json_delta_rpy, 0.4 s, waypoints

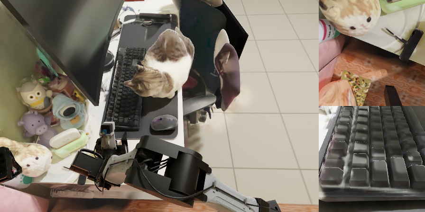R 352 131 19, 90 -19 -40, -21 -98 -1, 59. L 200 351 228, 19 3 -98, 18 -98 0, 36. Camera 13 -4 695, 54 -5 -84, -17 -98 -5

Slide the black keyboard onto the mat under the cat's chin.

{"right": {"position": {"x": 12.8, "y": 2.0, "z": -1.3}, "rotation": {"roll": -0.3, "pitch": 0.3, "yaw": -0.1}, "grip": 0.63}, "left": {"position": {"x": 0.6, "y": 0.5, "z": -0.2}, "rotation": {"roll": -0.4, "pitch": 0.2, "yaw": -0.3}, "grip": 0.39}}
